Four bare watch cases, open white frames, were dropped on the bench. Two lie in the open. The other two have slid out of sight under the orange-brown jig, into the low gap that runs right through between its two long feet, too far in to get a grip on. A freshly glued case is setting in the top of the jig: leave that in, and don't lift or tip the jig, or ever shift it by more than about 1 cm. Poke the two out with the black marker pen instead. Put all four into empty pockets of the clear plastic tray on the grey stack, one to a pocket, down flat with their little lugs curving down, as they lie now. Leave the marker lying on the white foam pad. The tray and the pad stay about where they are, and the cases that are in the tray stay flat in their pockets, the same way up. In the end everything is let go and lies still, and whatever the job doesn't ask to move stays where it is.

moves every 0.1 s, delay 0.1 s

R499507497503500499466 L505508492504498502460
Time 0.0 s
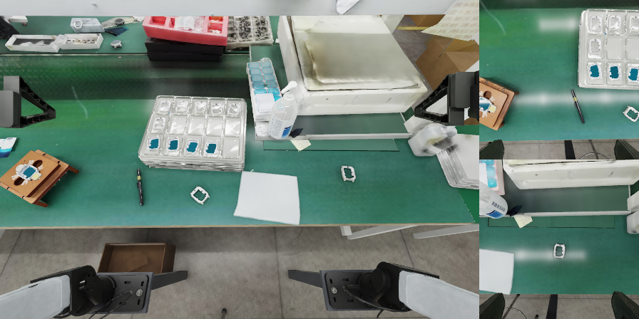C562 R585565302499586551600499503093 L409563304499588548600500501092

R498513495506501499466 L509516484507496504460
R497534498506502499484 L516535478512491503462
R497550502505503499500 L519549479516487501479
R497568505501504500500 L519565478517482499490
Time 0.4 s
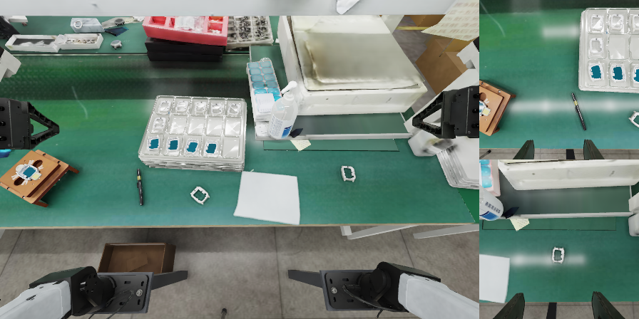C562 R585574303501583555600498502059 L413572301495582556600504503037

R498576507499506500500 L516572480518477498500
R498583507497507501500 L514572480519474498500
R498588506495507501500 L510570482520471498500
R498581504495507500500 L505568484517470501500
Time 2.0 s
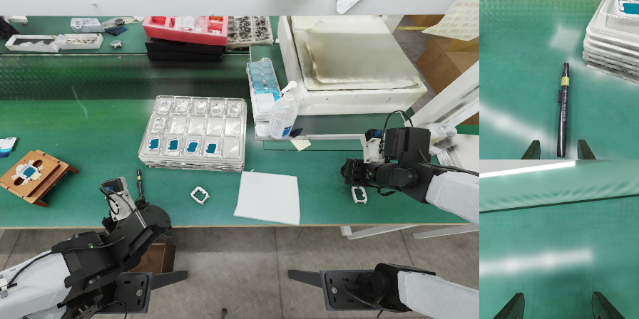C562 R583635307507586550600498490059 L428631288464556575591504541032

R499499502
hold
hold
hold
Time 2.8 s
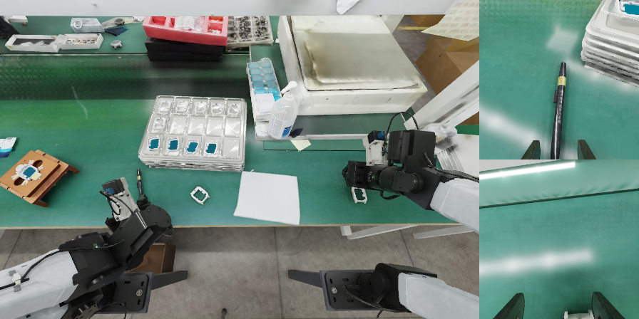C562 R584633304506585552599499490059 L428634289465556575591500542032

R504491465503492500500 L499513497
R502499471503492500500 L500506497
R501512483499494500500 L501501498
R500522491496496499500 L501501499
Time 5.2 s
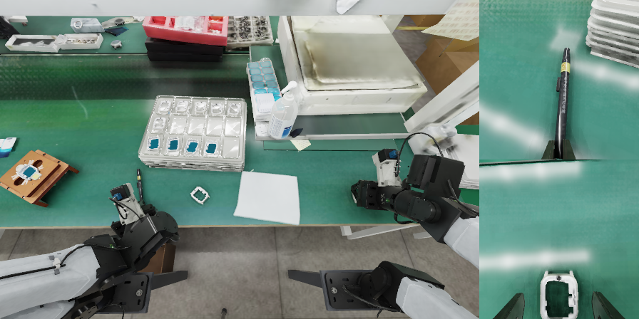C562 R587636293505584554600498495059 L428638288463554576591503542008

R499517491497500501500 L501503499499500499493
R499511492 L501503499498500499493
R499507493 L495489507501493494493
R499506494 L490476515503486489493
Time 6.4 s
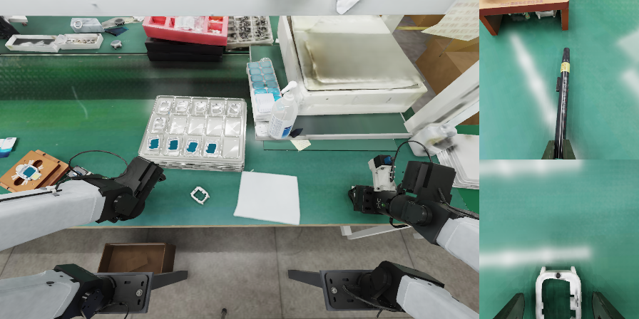C562 R587640291504585552600498496059 L407633292429565528540504591008

L485508500501496501493
L489504495498499503493
L492501496498499502493
L493501497
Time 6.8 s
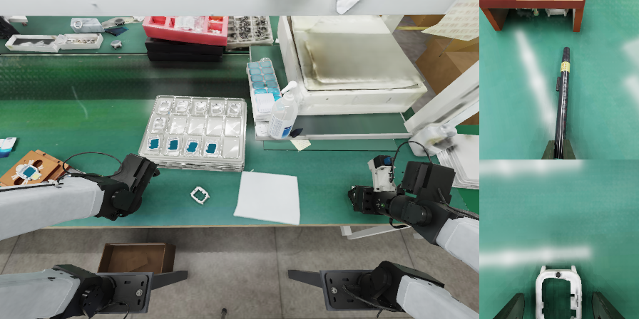C562 R587640291504585552600498496059 L405636293429565526535501594008

L493501497
L493501497
L493500497
L493500497
L493500497
L493500497
L493500497
L495500498
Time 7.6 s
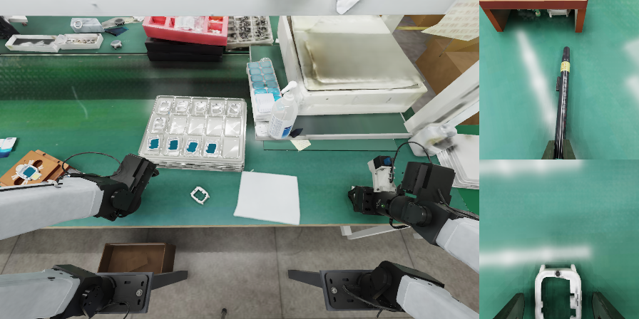C562 R587641291504586552600498495059 L404636292428565525535502594008

L497500499
hold
hold
R500501501500500500473 L495500503
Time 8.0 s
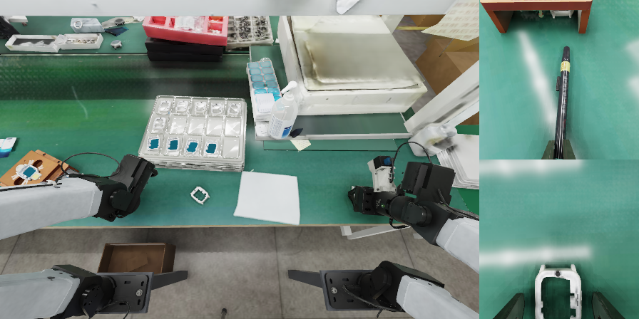C562 R587641291504586552600498495059 L403636292428565525534503594008

R500502501500500500473 L490501505500498499493
R500503500500500500487 L484501507499498499493
R499503498 L480502508499498499493
R487485502503500499500 L478501510
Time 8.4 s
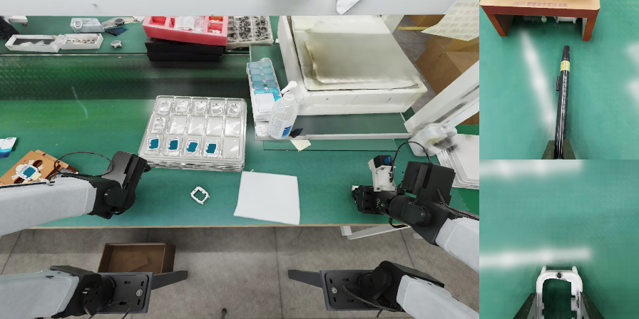C562 R587641292504585553600498496037 L399636294428565523530500595008

R475467506507500499500 L477502509496501501493
R454459508507502500506 L479502509496502501493
R442458511506505502500 L480501509496503501493
R436464513502509502500 L482501509496504501493
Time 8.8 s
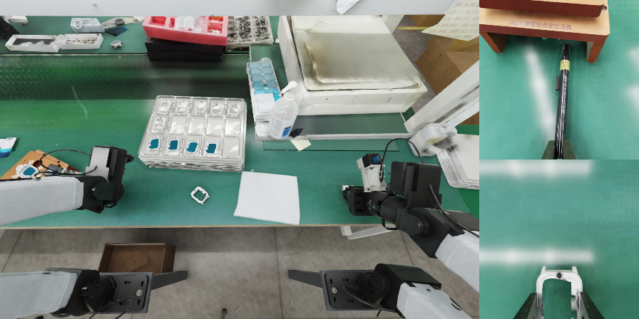C562 R574635291499584554600498505037 L391637297428566521527499596008

R437470515500513501500 L483501509496504501493
R437469521501515500500 L484501508496504501493
R437467524503516500500 L484500508497504501493
R434462530506514501500 L484500509498504500493
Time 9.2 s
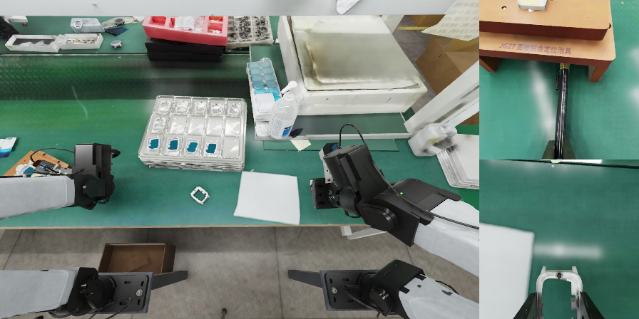C562 R550628293498587549600498508037 L385637299427565521528500596008

R433462532507513502500 L484500509498505500493
R432464534506511502500 L484500509498505500493
R432465534506509502500 L484500509498506501493
R431467537506508502500 L484501509498506501493
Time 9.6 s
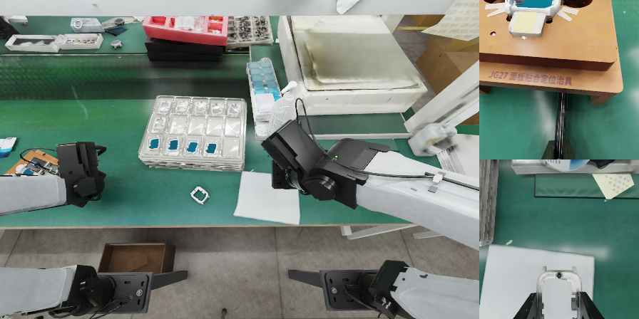C562 R526619302502587549600497502037 L379637301428565523530500595008

R432469538506506502500 L484501508498506501493
R437473538506505501500 L486501507498506500493
R443477537505504501500 L487501506498506500493
R454486534505504501500 L490501505498505500493
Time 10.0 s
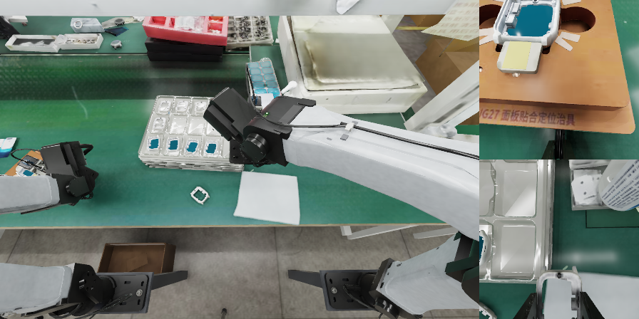C562 R502611315502587550600498499037 L372638303429565525534500594008

R461493532505503501500 L492501504498504500493
R480510518503503498500 L496501504499503500493
R493522507502502497500 L498501504
R499517502502502497500 L500500504
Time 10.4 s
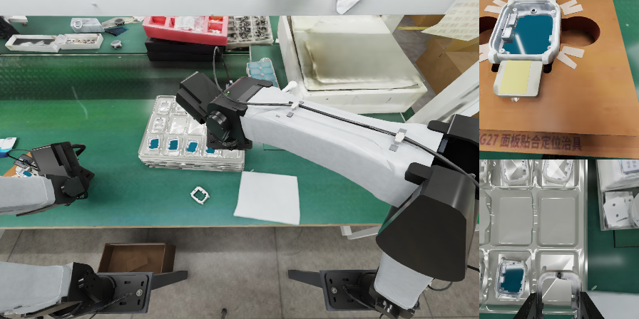C562 R493613322502586551600499498036 L370638303429565526536502593008

R502510499501502496500 L501500504
R501505499502502497500 L501500504
R501503500502502497500 L500500504
R501503500502502497500 L500500504
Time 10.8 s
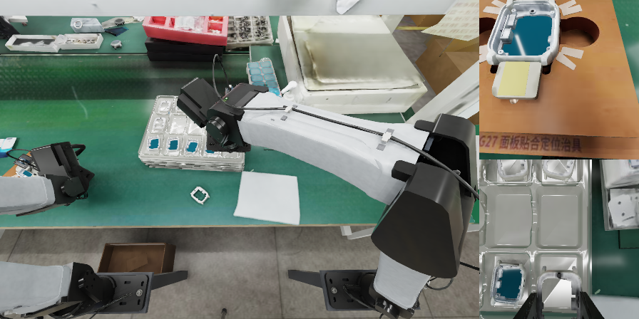C562 R493616322502586550600499498036 L370638303429565526536502593008

R501503500502502497500 L501500504
R501503500502502497500 L501500504
R501503500502502497500 L501500504
R501503500502502497500 L500500504
R500502500502502498500 L500500504
L500500504
L501500504
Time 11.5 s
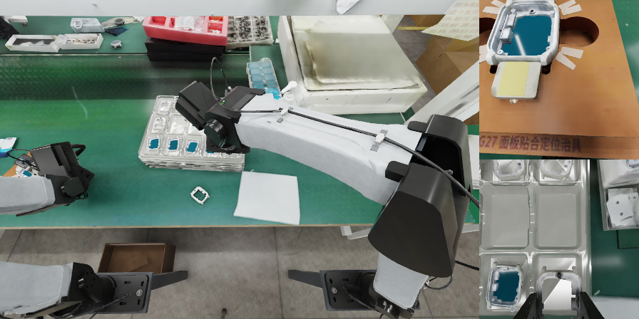C562 R493617322504586551600497497036 L370638303429565526536502593008

L501500504
L500500504
L500500504
L500500504
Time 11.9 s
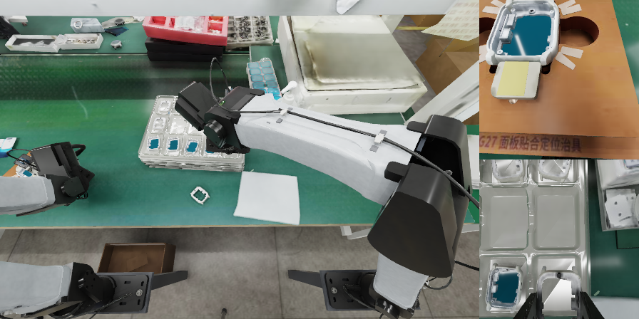C562 R494616322505585552600497496037 L370638303429565526536502593008

L501500504
L501500503
L500500503
L500500503
L500500503
L500499503
L500499503
L500499503
L500499503
R499507500 L499499503
R498515499 L497499504500501500493
R498520499 L497499504
R501523496 L497499504
R503518497 L498498503
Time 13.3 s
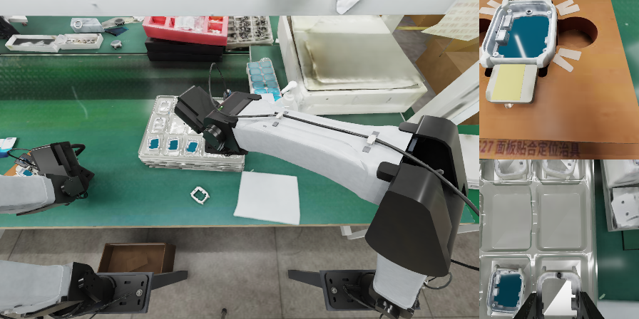C562 R492619323504585553600497496037 L370638303429565526537503593008

R503510498 L498498503
R503506499 L498498503
R502505499 L498498503
R502505499 L498498503
R502505499 L498498503
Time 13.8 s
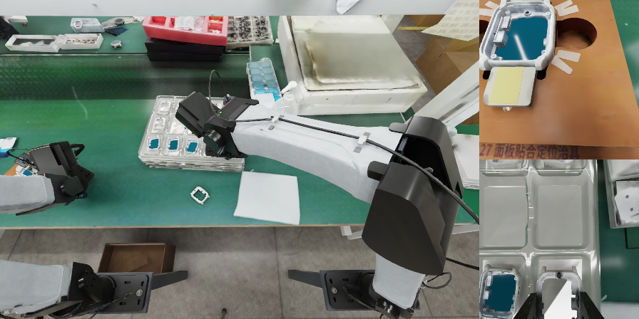C562 R492622322505585552600497496036 L369638304429565526537503593008

R502505499 L499498502
R502505499 L500498502
R502505499 L500499501
R502505499
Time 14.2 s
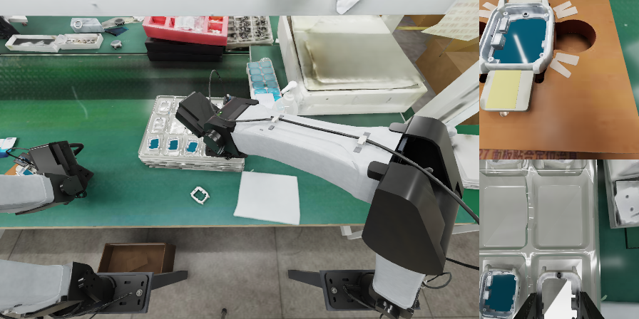C562 R492622322505585552600497496036 L369638304430566527537502593008

R502504499
R502502499
hold
hold
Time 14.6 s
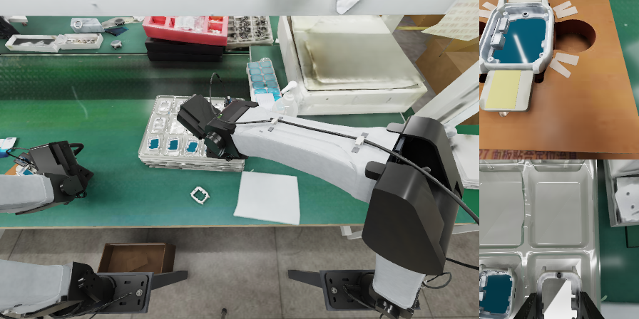C562 R493623322505585552600496496037 L369638304430566527538502593008

hold
hold
hold
hold
R500498501
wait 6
R499498501500499500514 L509490498502498501493
R499497501 L518482495503496501493
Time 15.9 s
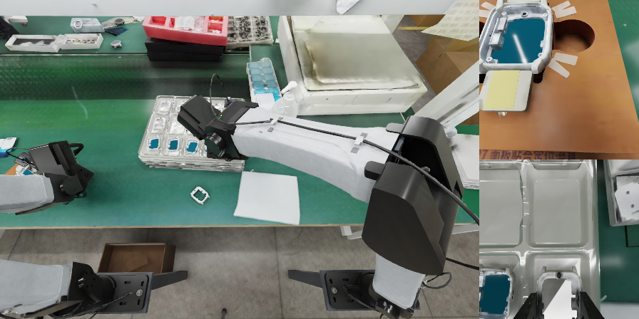C562 R493623322505585552600496496039 L369638304430566527538502593008

R499497501500500500496 L536480488504493501493
R502498501499500499491 L547480485506490501493
R499469503502500503500 L550484480507489502493
R496440506505500506500 L547485477510488503493
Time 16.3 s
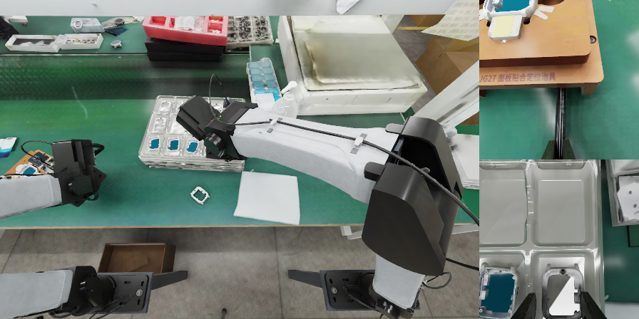C562 R493623321506586551600496497040 L384636300432569524539507592008

R482433493505492509519 L541483478512490503493
R470436478504484510519 L537482479513492503493
R463463454501470506509 L523483473513490500493
R456489439499458502500 L512485467512487497493
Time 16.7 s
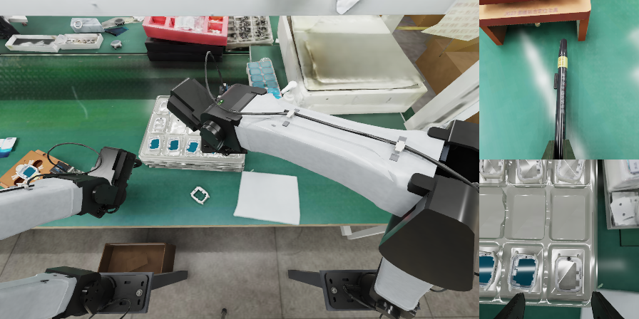C562 R489610318498584554600500504058 L400633292432569523538507592008

R458508435499450499500 L495492471511485498493
R461517437499447497500 L484503475508485499493
R470537449498450495500 L480514480501490501493
R477553458497453494500 L480519483496494503493
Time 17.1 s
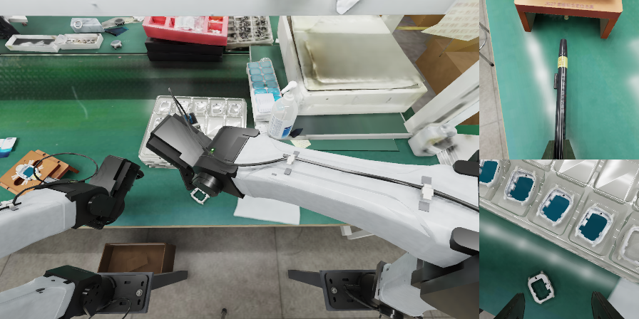C562 R475614300473583548588501548058 L401632285432570520527498596008

R490553474497463494500 L486514486494497503493
R498550487497471495500 L491509485493499503493
R501541492497481496500 L494504489496500503493
R502533494497488497500 L494503490497500503493
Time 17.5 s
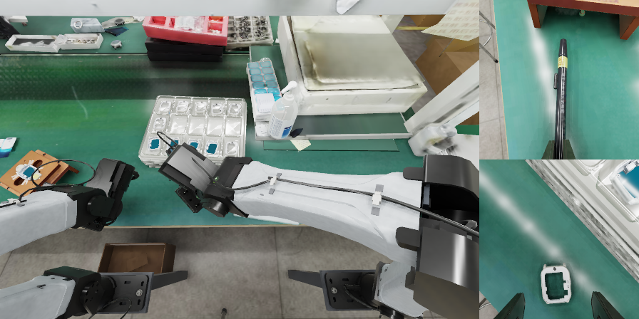C562 R472629294461584537567499574058 L398635284431571517523499597008

R501521494498493497500 L494503490497500503493
R500513494499497497500 L494502489496500503493
R500508495499498498500 L494502489497499503493
R500507497 L495502489497499503493
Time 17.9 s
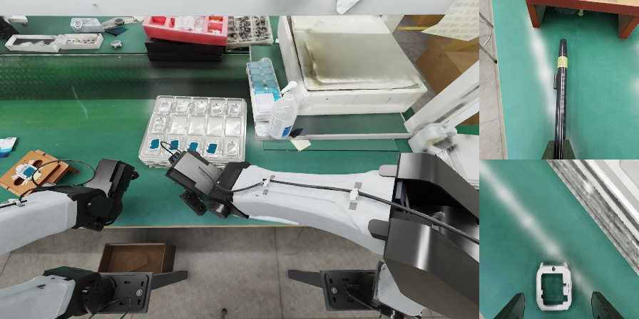C562 R473633294461585535564498577058 L398635284431571517524499597008

R500507497 L495502489497499503493
R500507496 L495502489497499503493
R500507496 L494502489497499503493
R500507496 L494502489497499503493
R500507497 L495501491498499503493
R500507496 L495501492498499503493
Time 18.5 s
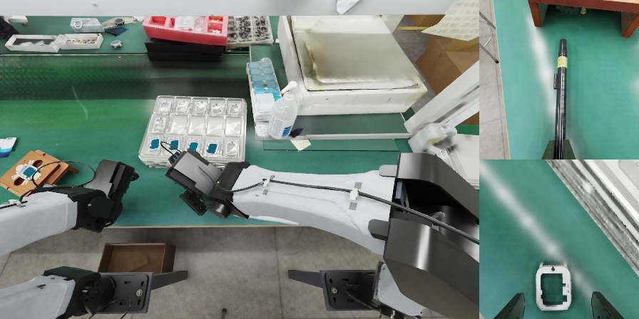C562 R473634294461585535564498577058 L398636284431571517524500597008

R500506497 L495501492498499503493
R500505497 L495500492498499503493
R499505497 L495500492498499503493
R499505497 L495500492498499503493
R499505497 L495500493498499503493
R499505497 L495500493498499503493
R499505497 L496500494
R499504497 L496500495
R499504497 L496500495
R499504497 L496499495
R499504497 L496499495
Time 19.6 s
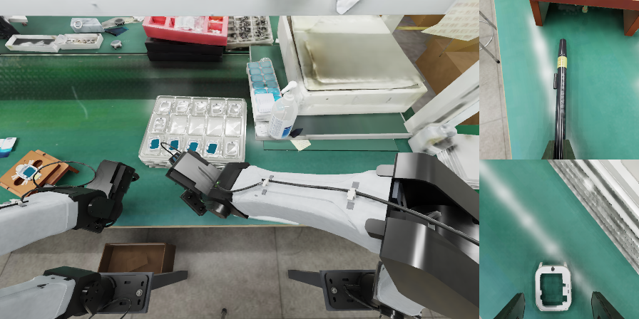C562 R473634294461585535564498577058 L398636283431571516524501597008

R499504497 L496499495
R499504497 L496499495
R499502497 L496499495
R499501498 L496499495
R499500498 L496499496
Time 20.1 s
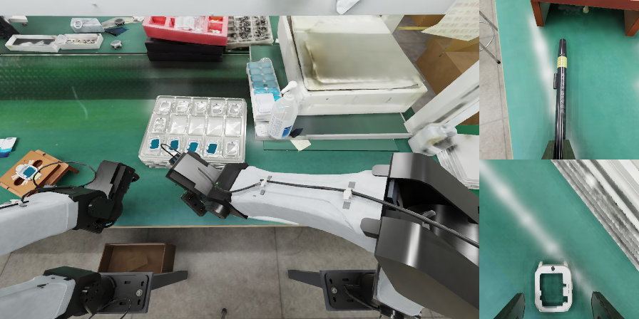C562 R473635293462586534563497577058 L397636283430570515524502597008

R499500498 L497499498
R499500498 L498499499
hold
hold
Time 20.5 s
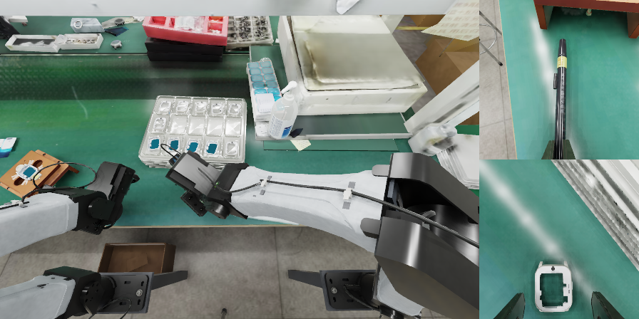C562 R473635293462586534563497577058 L397636282429569515523503597008

R498507498 L495501503500500499493
R497514497 L491502506499501498493
R498518497 L485502510498503497493
R501520496 L482503512497505496493
R501512498 L481503512496506497493
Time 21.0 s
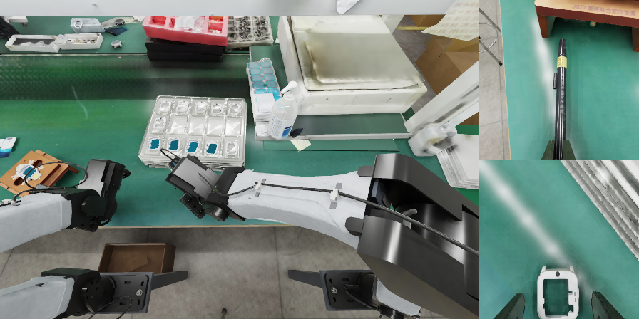C562 R472639293461585534563497578058 L392636284429569514520500598008

R501506499 L481503510495507497493
L483504509495508497493
L484505509495508497493
L485505509496509497493
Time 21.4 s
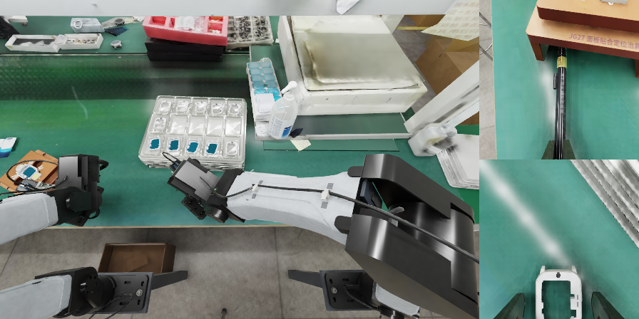C562 R472641292462586534562497578058 L384636287430570514520500598008

L486505509496509498493
L486504509497509498493
L486505508496509498493
L486505508497510498493
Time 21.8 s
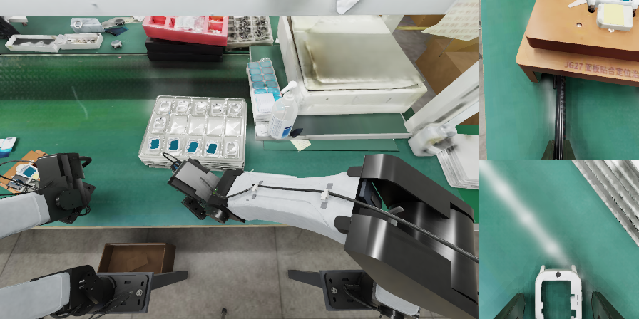C562 R472641292462586534562497578058 L377636289431570516523501597008

L486504509498511498493
L486504509498512498493
L487505508497512497493
L489505507497513497493
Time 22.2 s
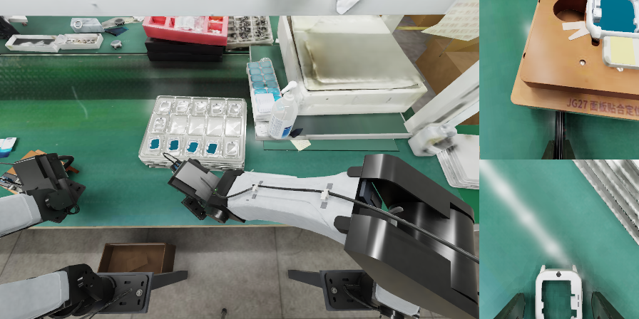C562 R472641292461586534562497578058 L371636290431570519528502596008

L489504509498513497493
L492503508499511497493
L494504508499510498493
L498503508500508498493
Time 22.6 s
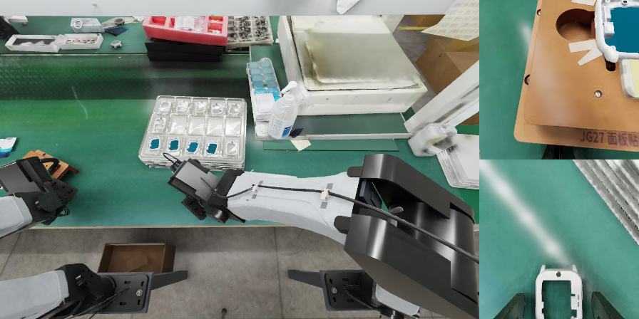C562 R472641292461586534562497578058 L366637289433571521534504594008

L501503508501507498493
L503502508501506497493
L504502508501505497493
L504502507501505497493
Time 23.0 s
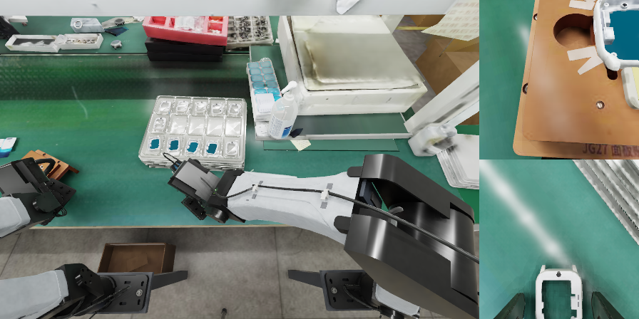C562 R472641292461586534562497578058 L365637290433571522536504593008

L503502507501504497493
L503502507501504497493
L503502507502504498493
L503502507502504498493
L504502507501504497493
L504502507501504497493
L504502507501504497493
L504502507501504497493
L504502507501504497493
L504502507501504497493
L504502507501504497493
L503501507501504498493
L503501506501504498493
L503501506501504498493
L503501506502503498493
R501501500500500500474 L502501507502504498493
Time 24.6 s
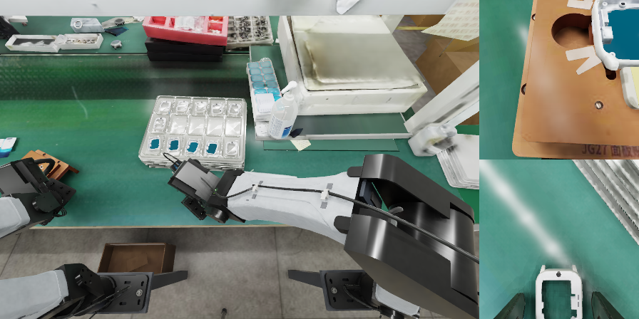C562 R472641292461586534562497578058 L365637290434571523537505593008

R501502500500500500474 L501501507502505498493
R501502500500500500487 L500501507502505498493
L500501507501505498493
R496468504502502503500 L501501507501504499493
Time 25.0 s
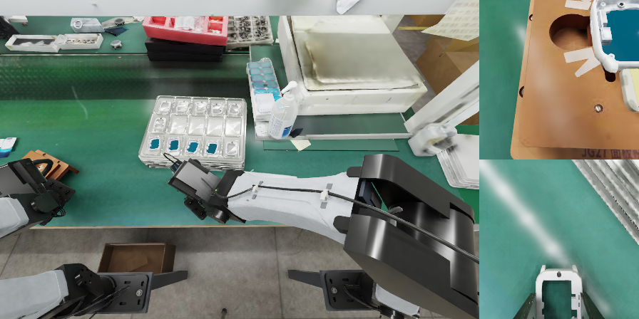C562 R472641292461586534562498578037 L364637290435572524538504592008

R490435507504504507500 L501501507501504499493
R493410513504514508506 L510492505503497501493
R492390521506523512500 L519484503505491503493
R505405543506534509500 L536481498506487503493
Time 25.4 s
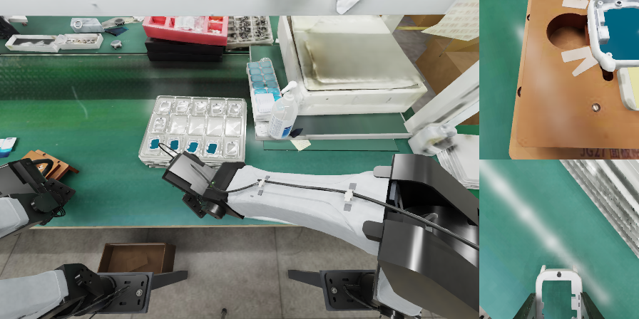C562 R474631292466588534567498574037 L366637290435573523539505592008

R519431560504542505500 L545481494508483503493
R530454571504545503500 L546480489510483504493
R534469578504546502500 L543480487513483505493
R534482571504541501500 L538479488516486506493
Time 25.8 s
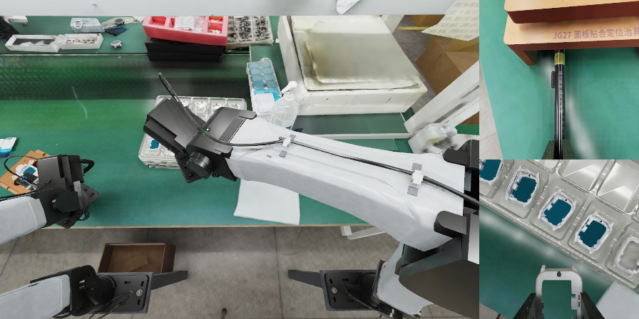C562 R478610307480587545590498543037 L385636285437576515535512593008

R530485566505536502500 L534479489517489506493
R528488559505530502500 L524456500519491502493
R527489555505525502500 L516433510520493498493
R522493547503516502500 L493416527520497496493
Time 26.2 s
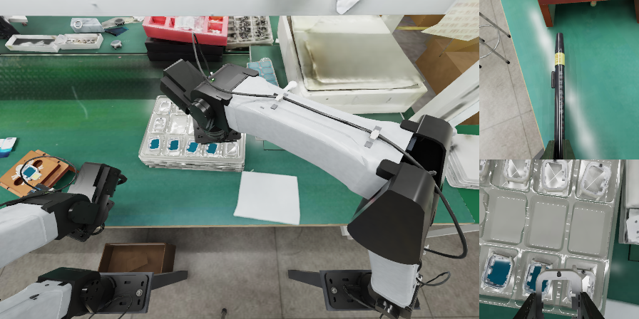C562 R487609326498587550600497509037 L397630277435575513531511594008

R517496541502509503500 L474415531515502496493
R513499535502504502500 L451440532502507496493
R509500531502501502500 L441462538493514496493
R505508517503500499500 L440479541490519495493
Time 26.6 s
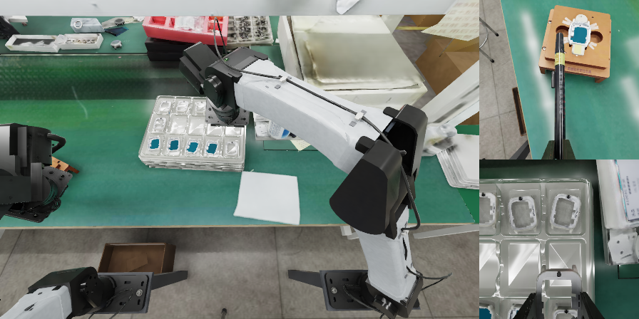C562 R493611338502587550600499497037 L386606287439577520525494597008

R503516505502500496500 L445487541491521495493
R505514499501500495500 L454487537496519497493
R505508499501500495500 L459486535499516498493
R503500501502500497500 L468487527500512500493
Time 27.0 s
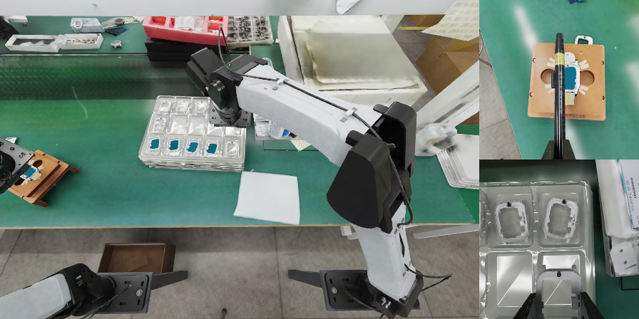C562 R494616340503587550600499496037 L368605297449584519536502593008

R503499501502500497500 L473487523501508501493
R502499501502500497500 L486495512501505501493
R502498502502500497500 L495503504500503500493
R502497502502500497500 L498502501
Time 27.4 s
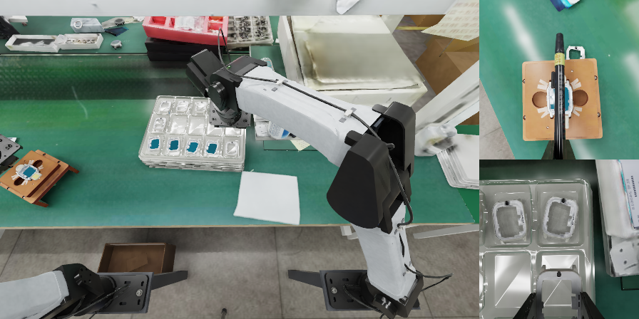C562 R494616340504587550600498496037 L362605302453586520544502590008

R502498502502500498500 L497501501
R502498502502500498500 L497501500
R502498502502499497500 L496501500
R502498501502499497500 L496501500
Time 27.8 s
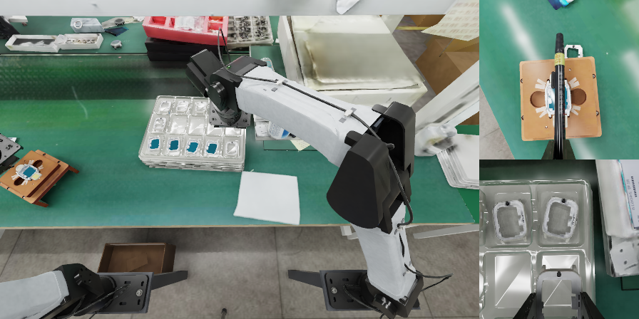C562 R494616341504586550600498496037 L362605302454586521545502589008

R502498501502500497500 L497500500
R502498502502500497500 L497500500
R502498502502500498500 L497501500
R502498502502500498500 L497500500
R502498502502500498500 L497500500
R503498501502500497500 L497501500
R503498501502500497500 L497500500
R503498501502500497500 L497500500
R503498501502499497500 L497500500
R503498501502499497500 L497501500
R502498501 L497500500
R501496502 L497501499
R501496501 L497500499
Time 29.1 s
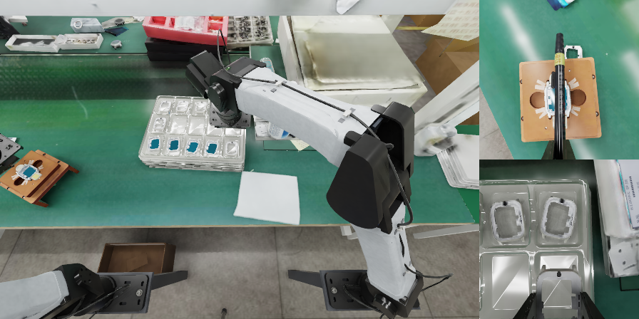C562 R494617340505586551600497496037 L362605302454586522545502589008

R501497501 L497500499
R500497501 L497500499
R501497501 L497500499
R500497501 L497500499
R500497501 L498500499
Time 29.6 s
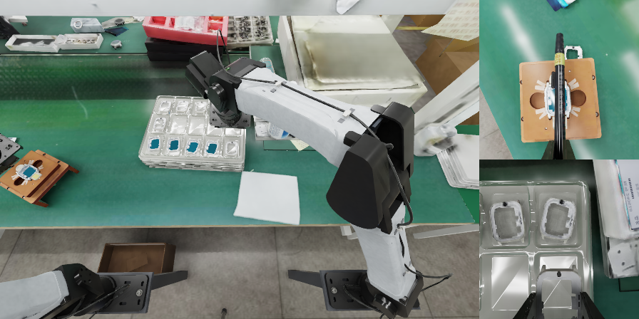C562 R494616341505586551600497496037 L362605302454586522545502589008

R500497501 L498500499
R501497501
R500497501
R500504501 L513494496502499505493
R500511501 L528488492504499509493
R501516499 L550493488507502511493
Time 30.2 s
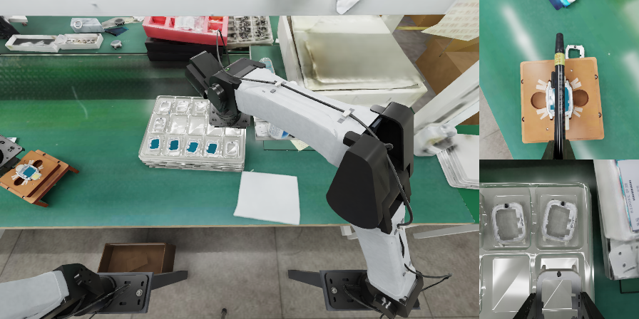C562 R494617341505585552600497496037 L363606301453586521545503589008

R502516498 L562496490511504513493
R501510499 L569508486511506512493
R501506499 L570514485512507512493
R501502500 L568514485514507513493
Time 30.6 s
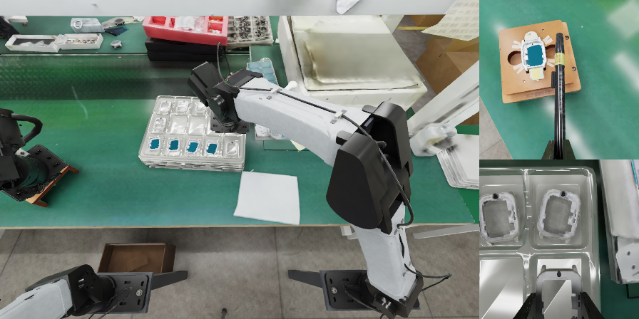C562 R494622341505586552600497496037 L386609297447577535557502582008

L566514485517506513493
L563519483516506514493
L560524482515504515493
L557518487518501511493
